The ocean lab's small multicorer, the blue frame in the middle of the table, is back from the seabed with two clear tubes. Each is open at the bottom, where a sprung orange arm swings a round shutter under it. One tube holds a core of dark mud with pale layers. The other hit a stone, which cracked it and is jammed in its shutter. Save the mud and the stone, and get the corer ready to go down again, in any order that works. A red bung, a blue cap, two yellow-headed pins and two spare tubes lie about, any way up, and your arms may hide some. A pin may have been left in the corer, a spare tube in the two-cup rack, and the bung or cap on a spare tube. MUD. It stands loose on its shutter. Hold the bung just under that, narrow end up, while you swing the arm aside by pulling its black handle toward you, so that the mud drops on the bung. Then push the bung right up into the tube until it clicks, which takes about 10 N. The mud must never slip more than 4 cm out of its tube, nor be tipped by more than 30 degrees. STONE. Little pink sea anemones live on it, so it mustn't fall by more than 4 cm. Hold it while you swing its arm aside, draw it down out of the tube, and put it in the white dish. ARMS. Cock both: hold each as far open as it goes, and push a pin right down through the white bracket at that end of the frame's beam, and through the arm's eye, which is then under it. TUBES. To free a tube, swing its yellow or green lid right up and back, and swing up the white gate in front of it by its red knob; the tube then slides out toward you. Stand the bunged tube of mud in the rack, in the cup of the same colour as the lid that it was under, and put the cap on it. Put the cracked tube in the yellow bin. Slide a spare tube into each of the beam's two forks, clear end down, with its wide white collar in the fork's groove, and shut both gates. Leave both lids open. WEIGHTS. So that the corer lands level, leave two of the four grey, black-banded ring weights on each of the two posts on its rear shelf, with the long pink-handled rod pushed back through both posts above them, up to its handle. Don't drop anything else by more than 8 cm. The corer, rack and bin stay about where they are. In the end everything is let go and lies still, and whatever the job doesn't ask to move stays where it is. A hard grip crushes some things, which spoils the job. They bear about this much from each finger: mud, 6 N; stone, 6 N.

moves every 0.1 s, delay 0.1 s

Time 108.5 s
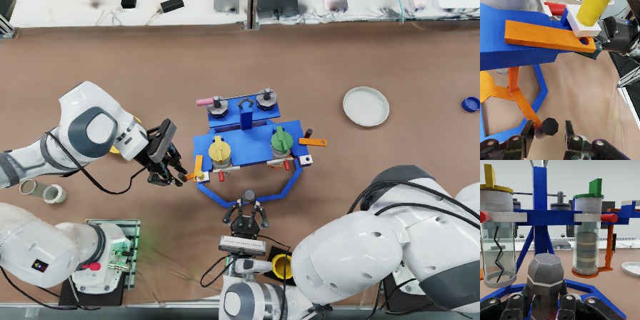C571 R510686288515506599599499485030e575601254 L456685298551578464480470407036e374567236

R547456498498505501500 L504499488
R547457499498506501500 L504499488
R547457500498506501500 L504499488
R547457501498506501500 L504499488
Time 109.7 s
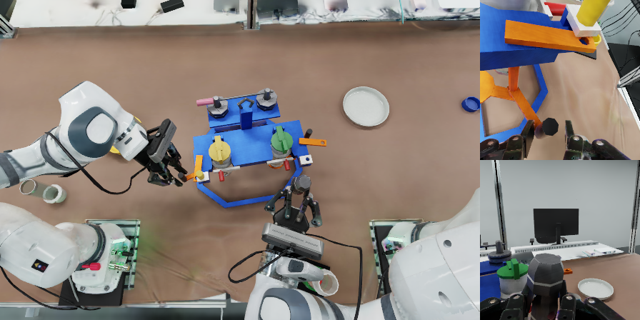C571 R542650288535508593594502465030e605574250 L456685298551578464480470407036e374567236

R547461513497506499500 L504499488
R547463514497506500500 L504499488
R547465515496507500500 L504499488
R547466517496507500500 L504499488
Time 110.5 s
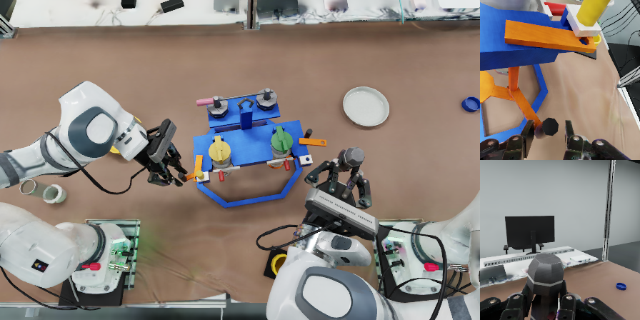C571 R564628296550509586587501450030e631566243 L456685298551578464480470407036e374567236

R546476526495508502500 L504499488
R544478527495508502500 L504499488
R534486520496506502500 L504499488
R533488521496506502500 L504499488
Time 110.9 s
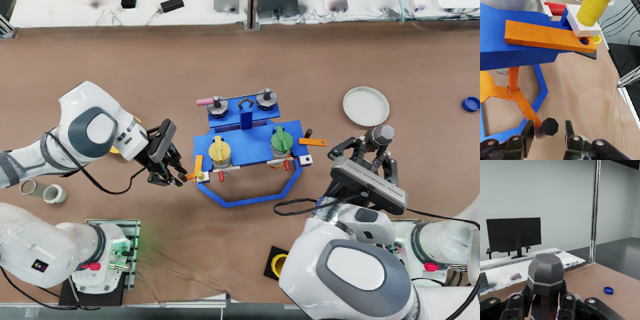C571 R575619304558510581581501442030e640566240 L456685298551578464480470407036e374567236

R534489524496506501500 L504499488
R528493520496505501500 L504499488
R529492525496506501500 L504499488
R531491528496506502500 L504499488
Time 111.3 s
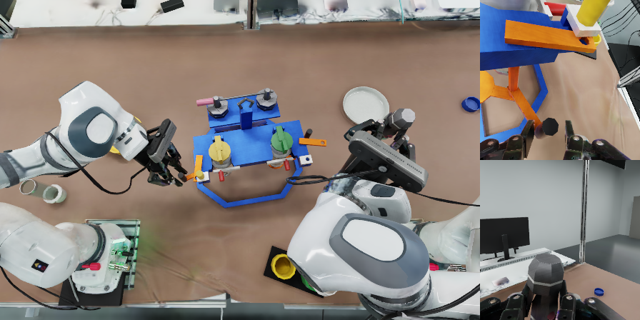C571 R583616309564512576576501435030e645566239 L456685298551578464480470407036e374567236

R525492524497504501500 L504499488
R527492529497505501500 L504499488
R528491533498505501500 L504499488
R522492529499503500500 L504499488
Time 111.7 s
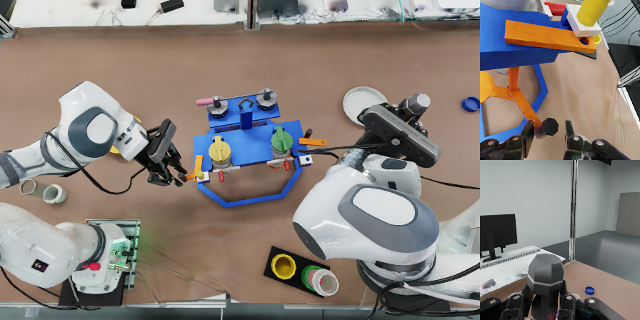C571 R591615316571515569570500429030e647566239 L456685298551578464480470407036e374567236

R524494533499504500500 L504499488
R525496536499506500500 L504499488
R521497530499504500500 L504499488
R521499534499505500500 L504499488
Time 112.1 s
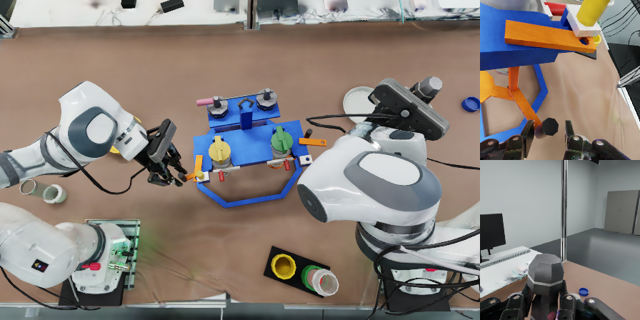C571 R598614324576516563563501423030e647566239 L456685298551578464480470407036e374567236

R521502537499506500500 L504499488
R516502531499504500500 L504499488
R515506535499505500500 L504499488
R514510538499507500500 L504499488
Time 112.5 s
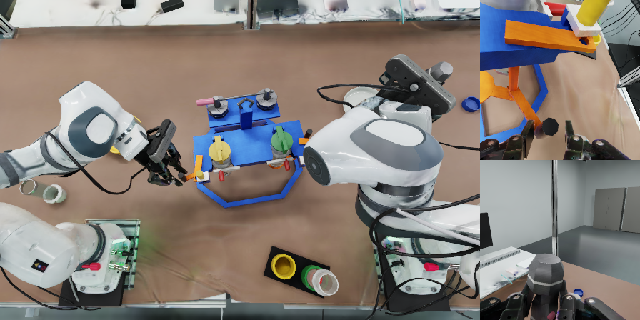C571 R605615332581518556557501418030e646566241 L456685298551578464480470407036e374567236

R509508533499505499500 L504499488
R508513537499507500500 L504499488
R508516540500508501500 L504499488
R504514534500506501500 L504499488
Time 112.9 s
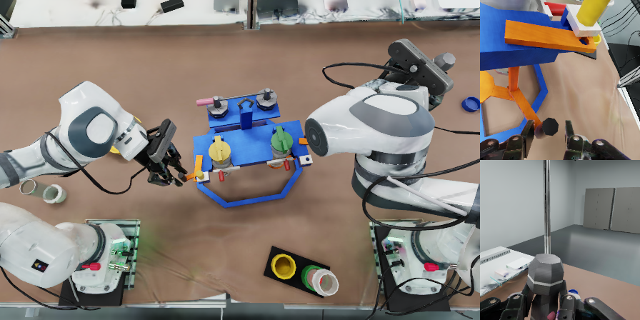C571 R610618340585519549550499414030e642565245 L456685298551578464480470407036e374567236

R505518537501508501500 L504499488
R506521538501509501500 L504499488
R503517532501507501500 L504499488
R503522535501507501500 L504499488
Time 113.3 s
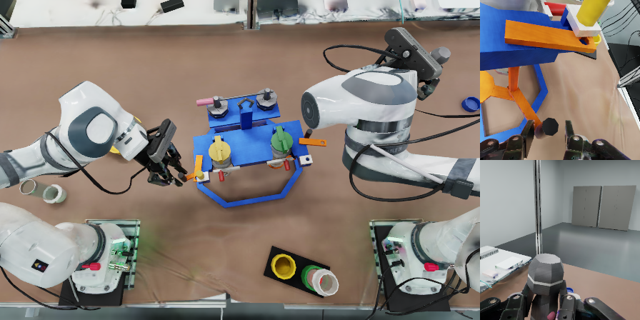C571 R614624348589519541542498409030e636565252 L456685298551578464480470407036e374567236

R504525537501508502500 L504499488
R502520531502506501500 L504499488
R503525533502507501500 L504499488
R503529534502508501500 L504499488
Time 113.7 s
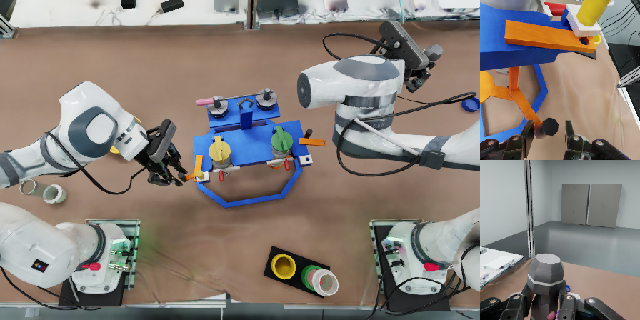C571 R616630355592520533534498406030e630567260 L456685298551578464480470407036e374567236

R501524528502506502500 L504499488
R501529530501507502500 L504499488
R501533530501509502500 L504499488
R500527525501507502500 L504499488
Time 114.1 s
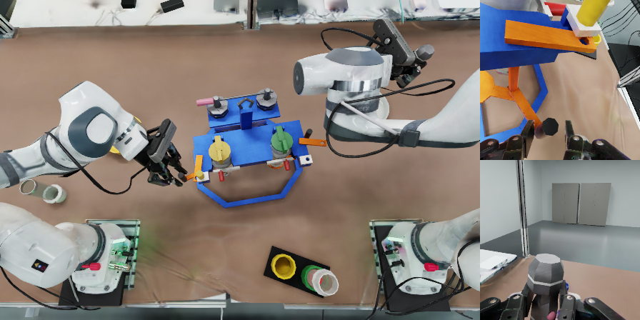C571 R618638362594520526527499404030e624569269 L456685298551578464480470407036e374567236

R501533525501508502500 L504499488
R501538525501510503500 L504499488
R500532519500508503500 L504499488
R499537519500509504500 L504499488
